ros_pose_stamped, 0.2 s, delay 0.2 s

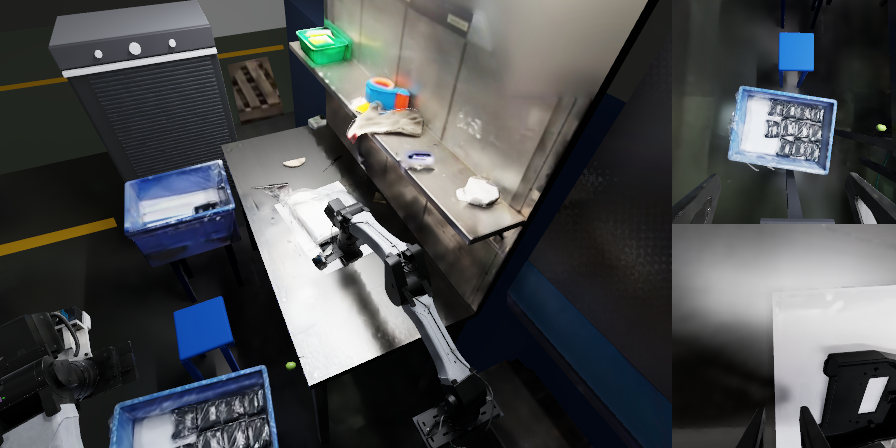R 533 -241 27, 13 2 -99, 98 13 13, 26. L 276 354 316, 49 1 -87, 1 -100 0, 95. Camera -121 67 975, 63 -27 -73, -40 -92 0
right_pose: {position: {x: 0.5328, y: -0.2412, z: 0.0271}, orientation: {x: 0.657, y: 0.751, z: 0.051, w: 0.044}}
right_gripper: {position: 0.0259}
left_pose: {position: {x: 0.2763, y: 0.3545, z: 0.3159}, orientation: {x: -0.967, y: -0.006, z: -0.253, w: 0.003}}
left_gripper: {position: 0.0946}

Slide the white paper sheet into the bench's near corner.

right_pose: {position: {x: 0.5320, y: -0.2380, z: 0.0104}, orientation: {x: 0.654, y: 0.753, z: 0.051, w: 0.044}}
